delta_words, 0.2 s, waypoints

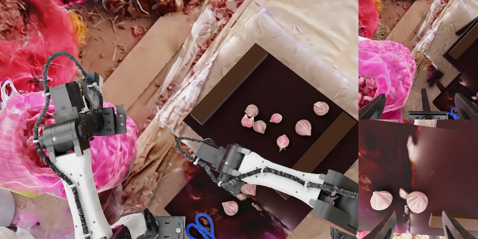R -54 1186 150, -1 100 0, 60 1 80, 62. L -368 957 278, 1 91 42, 100 0 -2, 94. Camera 1280, -18 95 26, 98 19 0

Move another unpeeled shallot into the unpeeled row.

R right 18 down 3 away 30 tipnear 1 ccw 1 tipright 1 close 5 L right 0
